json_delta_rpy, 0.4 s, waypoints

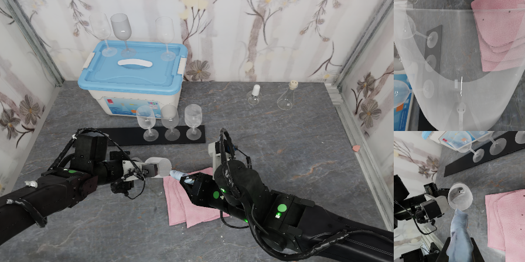R 230 27 172, 50 71 -50, 16 -64 -75, 21. L 317 168 76, 49 -52 -70, -84 -5 -55, 7. Camera -6 -2 712, 58 2 -81, 2 -100 -1

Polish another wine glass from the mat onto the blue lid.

{"right": {"position": {"x": 0.7, "y": -1.7, "z": -1.3}, "rotation": {"roll": -0.2, "pitch": 0.1, "yaw": 0.2}, "grip": 0.00}, "left": {"position": {"x": -6.2, "y": -21.1, "z": 11.5}, "rotation": {"roll": -0.9, "pitch": -1.9, "yaw": -4.0}, "grip": 0.00}}
